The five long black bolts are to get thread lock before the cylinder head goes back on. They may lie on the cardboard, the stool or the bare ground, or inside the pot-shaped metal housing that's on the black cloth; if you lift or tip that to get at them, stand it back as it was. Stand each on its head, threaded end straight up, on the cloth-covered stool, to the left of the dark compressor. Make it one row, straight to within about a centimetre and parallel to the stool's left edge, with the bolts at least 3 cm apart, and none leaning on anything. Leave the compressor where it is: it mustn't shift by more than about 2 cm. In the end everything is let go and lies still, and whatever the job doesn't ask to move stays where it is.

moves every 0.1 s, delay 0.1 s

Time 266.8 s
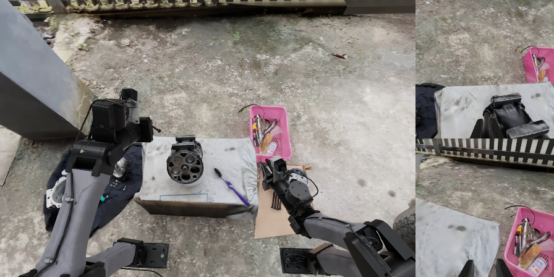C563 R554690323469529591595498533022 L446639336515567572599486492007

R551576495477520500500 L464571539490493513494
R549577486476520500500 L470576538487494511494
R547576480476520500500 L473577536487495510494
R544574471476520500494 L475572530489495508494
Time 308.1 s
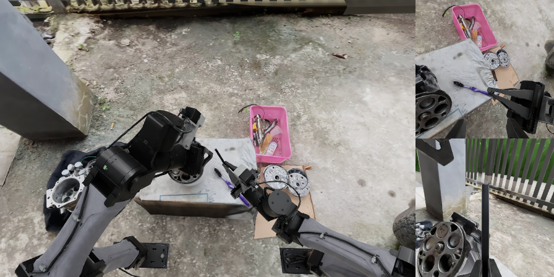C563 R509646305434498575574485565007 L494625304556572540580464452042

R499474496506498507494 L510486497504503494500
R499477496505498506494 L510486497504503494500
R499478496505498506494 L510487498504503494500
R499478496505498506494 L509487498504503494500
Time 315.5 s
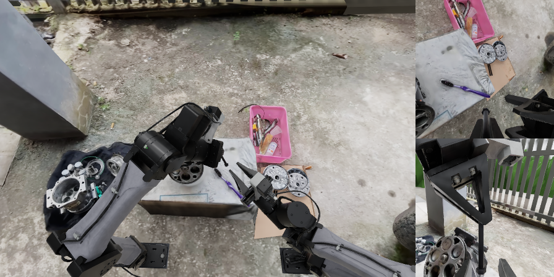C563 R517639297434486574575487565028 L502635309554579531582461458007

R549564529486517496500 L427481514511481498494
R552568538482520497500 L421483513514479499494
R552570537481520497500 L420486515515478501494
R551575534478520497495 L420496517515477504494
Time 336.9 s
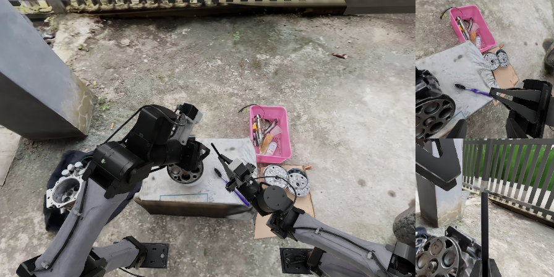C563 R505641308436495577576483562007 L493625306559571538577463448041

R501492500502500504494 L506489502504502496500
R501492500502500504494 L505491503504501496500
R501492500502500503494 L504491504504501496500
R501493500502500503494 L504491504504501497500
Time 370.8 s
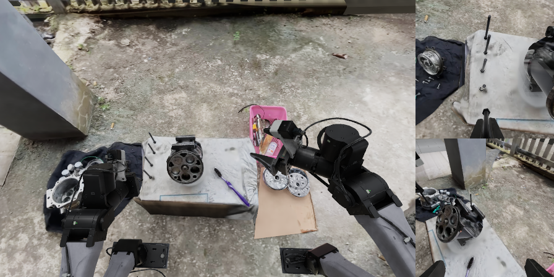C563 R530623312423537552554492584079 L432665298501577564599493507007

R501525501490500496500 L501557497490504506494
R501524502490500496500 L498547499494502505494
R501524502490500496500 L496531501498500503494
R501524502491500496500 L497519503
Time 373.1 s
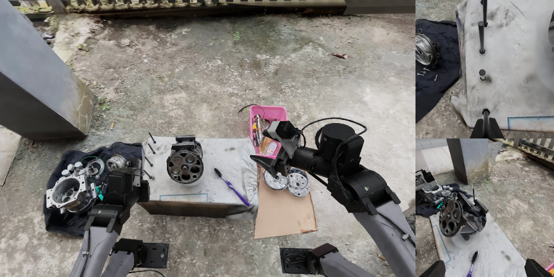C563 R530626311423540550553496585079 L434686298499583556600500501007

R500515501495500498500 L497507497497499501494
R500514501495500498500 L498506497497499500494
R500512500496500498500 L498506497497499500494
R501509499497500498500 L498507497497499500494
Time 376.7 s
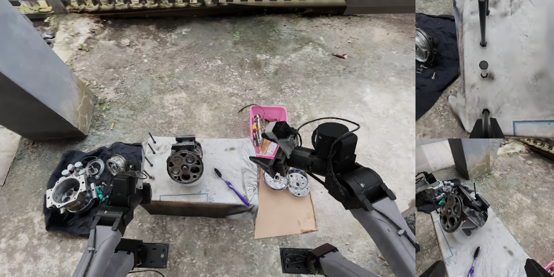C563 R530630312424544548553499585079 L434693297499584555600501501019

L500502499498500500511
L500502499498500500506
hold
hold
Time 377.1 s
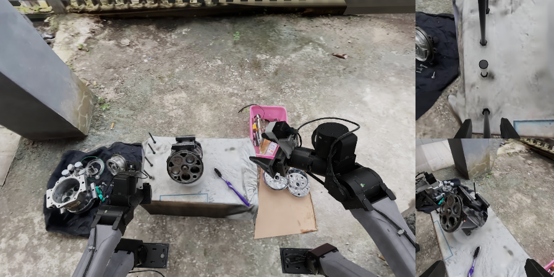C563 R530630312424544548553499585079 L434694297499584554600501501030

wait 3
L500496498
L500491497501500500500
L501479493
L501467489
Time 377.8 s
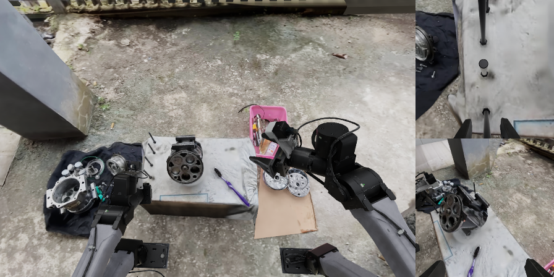C563 R530630312424544548553499585079 L434693297499584554600501501030

L497454486
L494452481497500500500
L484455481494501500521
L475459483491501500521
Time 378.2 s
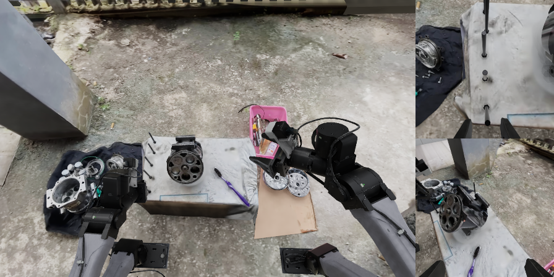C563 R530630312424544548553499585079 L431675297498581559600501502039

L465463487491503499532
L463467492492507498522
L465473493494509497520
L471473493498512497509
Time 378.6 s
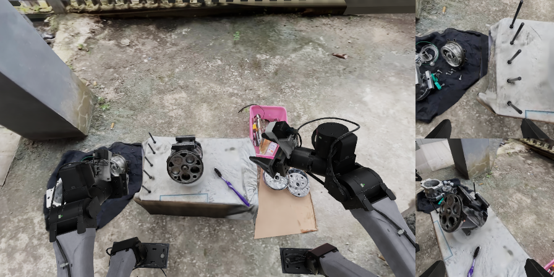C563 R530630312424544548553499585079 L416662297492582556600503509073

L486480493500512497505
L496484493501511497500
L507493494500510496500
L510497495499508495500
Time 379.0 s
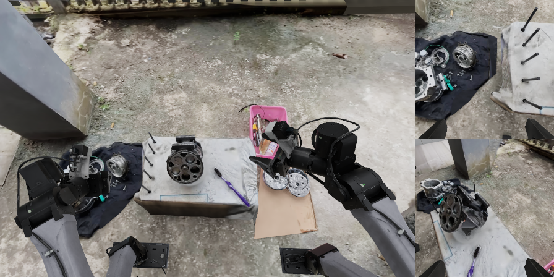C563 R530630312424544548553499585079 L406656296494582556600505504080

L510499495499505495500
L510499496499503495500
L509498497500502496500
L508498497500502496500
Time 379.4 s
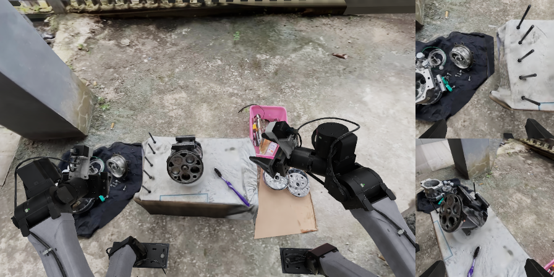C563 R530630312424544548553499585079 L407656296497583556600504500080

L508498497500502496500
L508498497500502496500
L508498497500501496500
L508498497500501496500
L507498497500501496500
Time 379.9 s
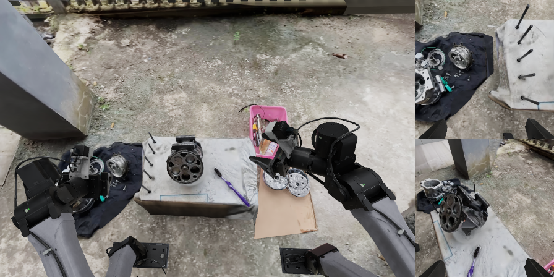C563 R530630312424544548553499585079 L407656296498583556600503499080

L506498497500501497500
L505498497500501497500
L505498497
L505498497
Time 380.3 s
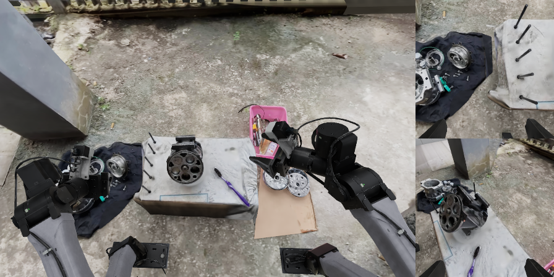C563 R530630312424544548553499585079 L408656296498583556600503499080

L505498498
L505498498
L505498498
L505498498
L505498498
L504498498
L503499498
L502500498
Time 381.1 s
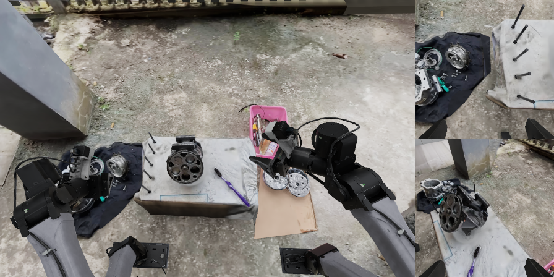C563 R530630312424544548553499585079 L409656296500583556600501498080

L501500499
hold
hold
hold
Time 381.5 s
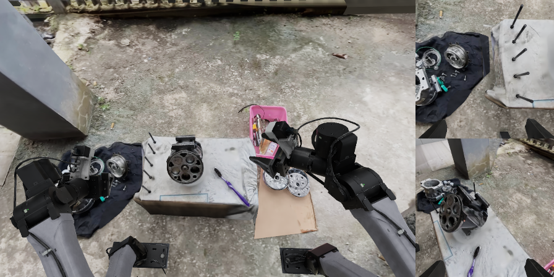C563 R530630312424544548553499585079 L409656296500583556600501498080

hold
hold
hold
hold
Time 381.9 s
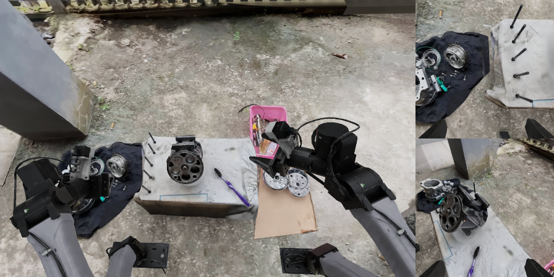C563 R530630312424544548553499585079 L409656296501583556600500498080

hold
hold
hold
hold
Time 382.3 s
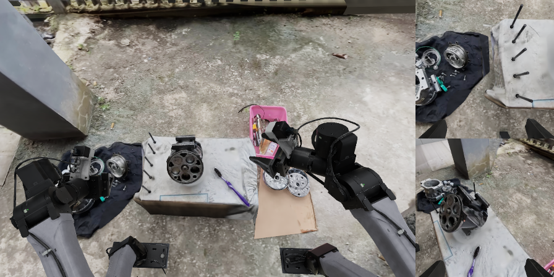C563 R530630312424544548553499585079 L409656295501583556600500498080

done
